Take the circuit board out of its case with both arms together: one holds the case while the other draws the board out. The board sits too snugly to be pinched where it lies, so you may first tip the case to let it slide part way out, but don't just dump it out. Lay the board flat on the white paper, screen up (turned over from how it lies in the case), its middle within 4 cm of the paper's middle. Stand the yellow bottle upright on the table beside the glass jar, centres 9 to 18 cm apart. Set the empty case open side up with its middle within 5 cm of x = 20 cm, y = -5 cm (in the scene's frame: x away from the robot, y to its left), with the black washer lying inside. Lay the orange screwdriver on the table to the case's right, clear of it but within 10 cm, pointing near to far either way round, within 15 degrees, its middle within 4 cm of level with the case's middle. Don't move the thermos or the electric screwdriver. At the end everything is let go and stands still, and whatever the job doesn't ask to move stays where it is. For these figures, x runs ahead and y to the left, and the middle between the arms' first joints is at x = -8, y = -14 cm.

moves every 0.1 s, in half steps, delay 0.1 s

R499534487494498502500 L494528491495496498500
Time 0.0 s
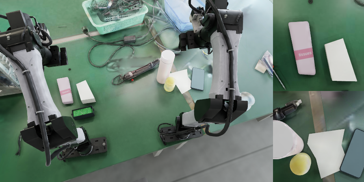C561 R556638374495587549599498515092 L419640354492588546599500517092

R497568475489496504500 L487556484487494494500
R495602461495490509500 L466582473487484494492
R492610454504484511500 L447590469491478495492
R487616447519478516500 L434596464495472498488
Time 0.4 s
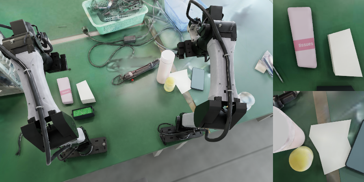C561 R557651370492589544599501515092 L415652352493592538597498523087

R480620450527472519500 L429596462497470499492
R474624452532466520500 L428598464497470499489
R470624456534462521500 L426600465496468500492
R467618459537458522495 L426602471495468498489
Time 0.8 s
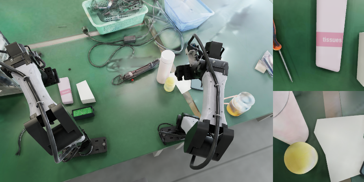C561 R557674363482581556597506522092 L403671346488594533591497541072

R464610465541456522495 L426608476493468499492
R466582475548456518500 L429604485493468499490
R470556484552456512500 L435594489493468499494
R477518496551462503500 L449562497496472501495
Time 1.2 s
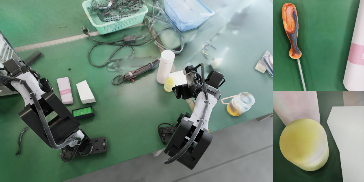C561 R557695357468568566593510535087 L391689344484594529584498554058

R481494501545468499500 L462540498497478503500
R482486503532476498500 L478516498499484503500
R484488502521482498500 L483506496499488503500
R487492501513488501500 L489502494501492502500
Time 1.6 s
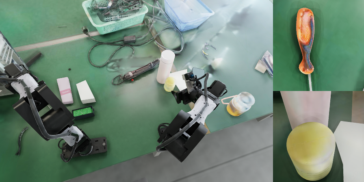C561 R556696357460556573588503547087 L386696344481595526579499561055

R492494501509492501500 L490500496501494502500
R492496501507494501500 L490500496
R494496500507496501500 L490500497
R493498499505496502500 L493500499
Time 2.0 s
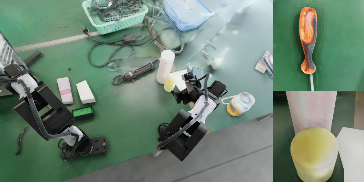C561 R555696357458554573587501550087 L385696344481595526578499562055

R496498500 L496500500
hold
hold
hold
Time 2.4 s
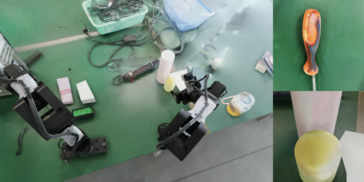C561 R554695357456552574586500551087 L385696344480594526577499563055

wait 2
R494514500496500501500 L493504505
R487528501493500503500 L488510509
R478542515489502504500 L479526517
R471548529487504505500 L471538524497502499500
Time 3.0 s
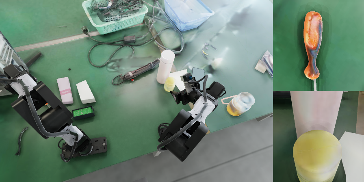C561 R554697358456551574585497552087 L383698345479594526577499564055

R469548540482508509500 L468550528
R472548543479514513500 L462552530500504500500
R480540540481516512500 L463542532503504503500
R485534534482516509500 L469536530503506503500
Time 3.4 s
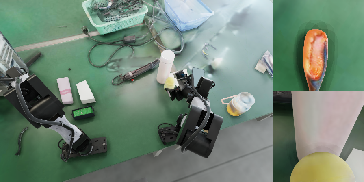C561 R548702366453549573583495556087 L379709348481595524576499564055

R493526524485516506500 L478526526503506503500
R498516518491514504500 L482518524503506503500
R503510507493512503500 L485510521503506503500
R503508503493508503500 L487508520503506503500
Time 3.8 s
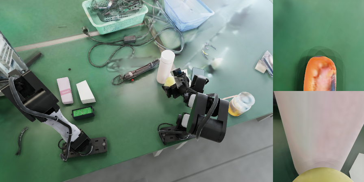C561 R546705370455551573585499553087 L376715350481595524577499564055

R503506501494506500500 L488502518503506503500
R501506502496506500500 L490496517503506503500
R501504504496506500500 L491492514503506503500
R501504502496504500500 L493492514503504503500
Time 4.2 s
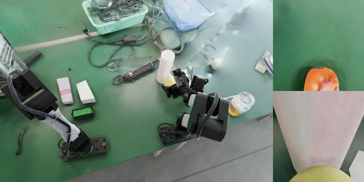C561 R546706370456552573586500552087 L375717351481595524577499564055

R503502503496504501461 L493492514503504503500
R503500503498502501461 L494492513
R501500502498502501482 L494492513
R498500501498500501492 L496494510
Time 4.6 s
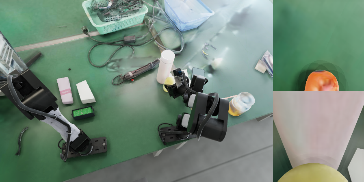C561 R546706370457552573586501550057 L375717351480595525577500564055

R501500502500500500492 L497494508
R500500500500500500492 L500496506
R500500500 L501498504
hold
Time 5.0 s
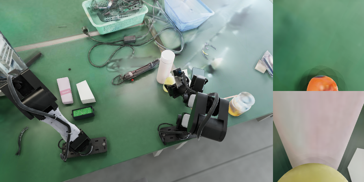C561 R546706370457552573587501550057 L374716352479594525578500563055

L501500502500502500460
L501500502500502500460
L501500502500500500477
L499500498500500500489
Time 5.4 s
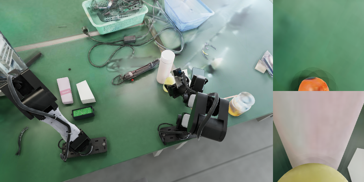C561 R546706370457552573587501550057 L374716352480594526578500563022

L499500498500500500489
L500500500500500500489
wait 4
R503484507504500499490 L505482496
R505468513506500498490 L510464494501500502490
R512450508507500497490 L534432489501502502490
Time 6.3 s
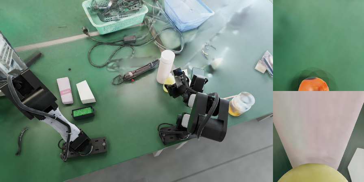C561 R546706370457553573587502550057 L375716352481595525578499563022

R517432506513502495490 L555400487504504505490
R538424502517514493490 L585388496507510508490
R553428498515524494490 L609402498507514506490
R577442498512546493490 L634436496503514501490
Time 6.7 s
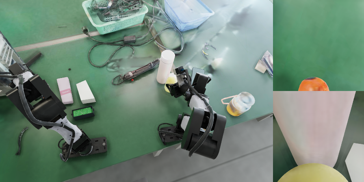C561 R548701367460556573589505545056 L385702351482595527582499557018

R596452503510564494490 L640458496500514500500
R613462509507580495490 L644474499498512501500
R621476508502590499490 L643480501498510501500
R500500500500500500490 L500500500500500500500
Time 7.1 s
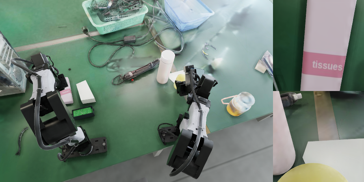C561 R561694367485553583598500517056 L410693355486594531590499543011

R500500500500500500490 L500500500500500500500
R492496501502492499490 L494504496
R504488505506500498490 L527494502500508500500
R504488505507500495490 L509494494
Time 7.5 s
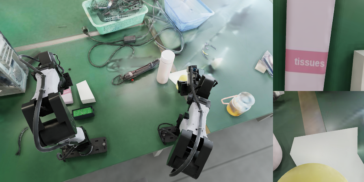C561 R562695367489556582599502511056 L412693356487594531591499542011

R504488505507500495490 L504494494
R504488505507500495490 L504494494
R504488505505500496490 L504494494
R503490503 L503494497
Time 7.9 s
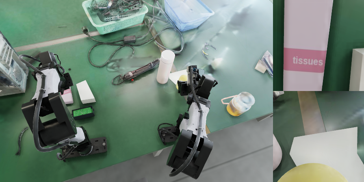C561 R563695367490556582599502511056 L412694356487594530591499542011

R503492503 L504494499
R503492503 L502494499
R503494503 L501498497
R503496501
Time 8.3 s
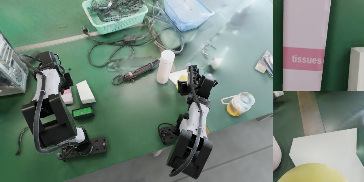C561 R563695367490555583599502511056 L413693356487594531591499541011

R503496501
R501496502
hold
R512488504504504499490 L491502499500498500500
R524480506504508499490 L480502499500494500500
R550474508504526499490 L457504495500488500515
R572470508502542499490 L432506492501482502515
R595474505501564502490 L413508492501478502521
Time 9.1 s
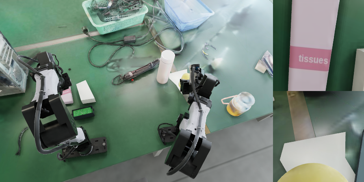C561 R567692368496554584600499505056 L409693354485594531589499546021

R612476505501580504490 L403510494498478501514
R624482502500592506490 L408512491498480501518
R629488500499600509490 L415514491498484501512
R631490499501604508490 L437514493498490501510
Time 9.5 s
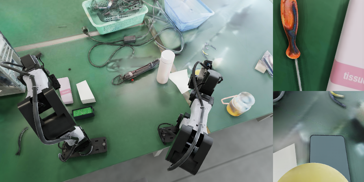C561 R583688370527552581595498470056 L395694352480594528581500559047

R632488497504604505490 L453514495498494501505
R633496492505606502490 L474510500
R629506488507606501490 L482508503
R614528478506600500490 L488506507
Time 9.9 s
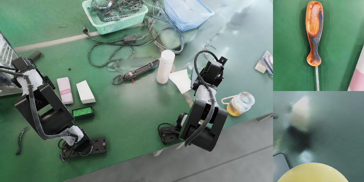C561 R602689373560554559570499429056 L389695350479594526578500563054

R599550467504594499490 L488506507
R574558464503576497490 L488506507
R557550469507558495490 L488506507
R537532474508540493490 L491504504
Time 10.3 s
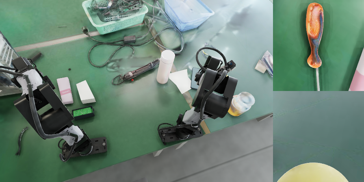C561 R615698371578555530537498407056 L389695350478594526578500563054

R520524481507524495490 L494502502
R513520484503516497490 L496500501
R509526484499512498490
R505530481498510501490
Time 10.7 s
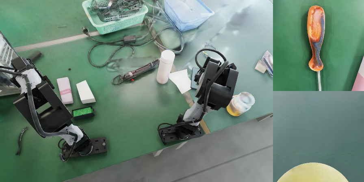C561 R619700372582552525528501404056 L388695351479594526578500562054

R503530480496510501490
R502528478496508501490
R502526478496508501490
R501524476496508501490
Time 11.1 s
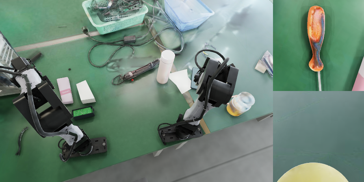C561 R619702373582551525528503404056 L388695351479594526579500562054

R499524475494508502490
R498524473494508502490
R498524473494508502490
R498524473493508503490
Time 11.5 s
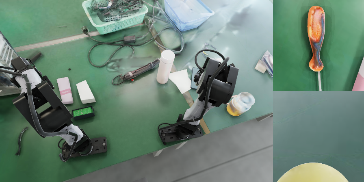C561 R619702373583550525527503404056 L388695351479594526579500562054

R499520477494508502490
R500512485496506501525
R500508489498502501525
R500506494498500501515
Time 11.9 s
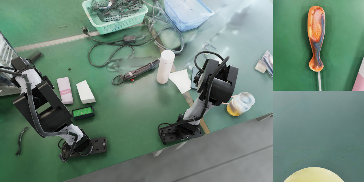C561 R619704370583551522524502403072 L388695351479594526578500562054

R499504496
hold
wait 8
R495478509504500499500 L494506507
R490456513506500498500 L488512513
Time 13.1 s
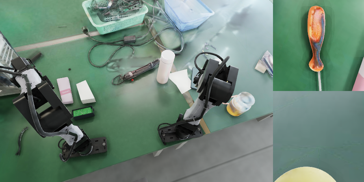C561 R619705369583552521524501403080 L388695351479594526578500562054

R471414514511500496495 L479528523499500498500
R458374523519498493495 L474542527
R442350527527490498493 L473556530496500495500
R434346524532484505500 L477566529496500495500
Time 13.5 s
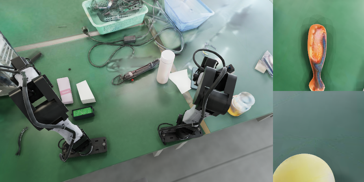C561 R613697367581555521527497404074 L383700355479594526578500562054

R426354525536466516494 L478564526
R418362533539450528500 L484560519
R408374539536436537493 L489546515
R399382543533426541495 L494536511
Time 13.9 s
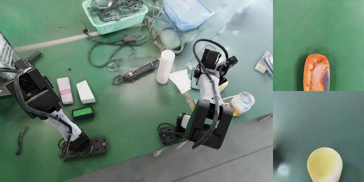C561 R601677367570559540541511410066 L379711360480595526578500562054

R391388541532418541493 L495528509
R384392538532414541495 L496522506
R375390537532412541493 L500516504
R368388535534410542495 L501510502
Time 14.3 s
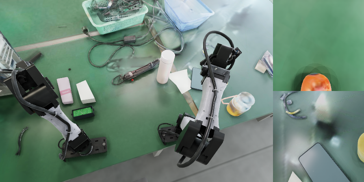C561 R588663369537565566563534430057 L378716361480595525578500562054

R364386532535410544493 L501506502
R363388529535408544495 L503504501
R361388523535408544494 L503504501
R364392520536410546500 L502504499
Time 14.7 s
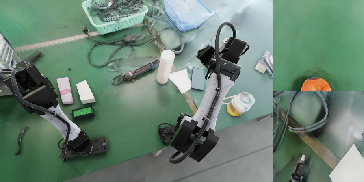C561 R571649373493559580574557464048 L378716362480595525578500562054

R371396511535416544494 L502504499
R379400503532424543500 L504504499
R402414496529438534500 L502502499500500500460
R421428491523452525500 L502502499500500500460
